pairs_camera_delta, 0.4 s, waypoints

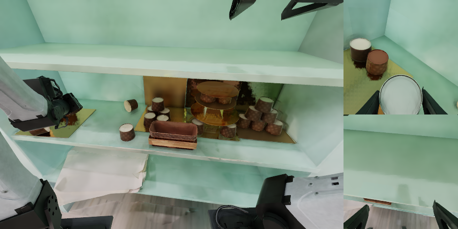R 155 -178 240, -4 -1 100, 100 -2 4, 92. L -428 -45 579, -33 -23 92, 85 -49 18, 55. Camera 402, 2 -83 -56

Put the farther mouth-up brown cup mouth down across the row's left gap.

R: position x=+0 y=+0 z=+0 rotation rx=+0.1 ry=+0.0 rz=+0.1 | L: position x=-20 y=-6 z=+8 rotation rx=-3.9 ry=-9.2 rz=+11.1 grip=-1
